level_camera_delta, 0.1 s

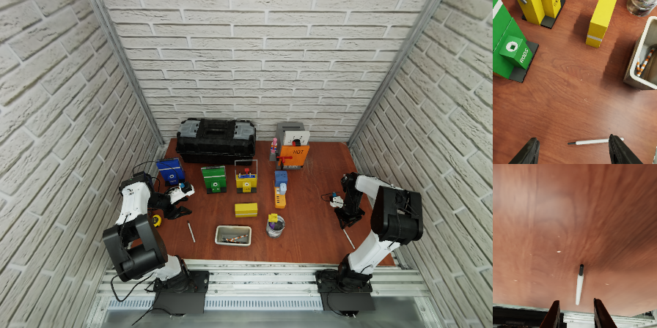R 440 844 327, 8 93 -35, 96 2 27, 28. L -238 739 367, 61 76 23, 39 -3 -92, 59. Camera 885, 1 78 62, 100 -1 0

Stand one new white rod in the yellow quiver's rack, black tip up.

R502508506503502499501 L500500500500500500501
